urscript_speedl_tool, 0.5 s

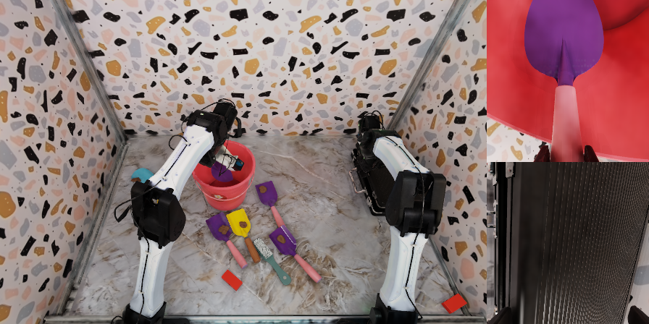R 486 765 631, 53 81 23, 81 -57 12, 84. L -124 671 600, -27 87 41, -40 28 -87, 21. Camera 876, 0 76 65, 100 0 0

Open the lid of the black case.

speedl(in_tool([0.001, -0.016, -0.020, -0.16, 0.00, 0.09]), a=5) # right
rq_move(25) # right
speedl(in_tool([0.008, 0.000, -0.001, 0.00, -0.11, 0.09]), a=5) # left
rq_move(255) # left
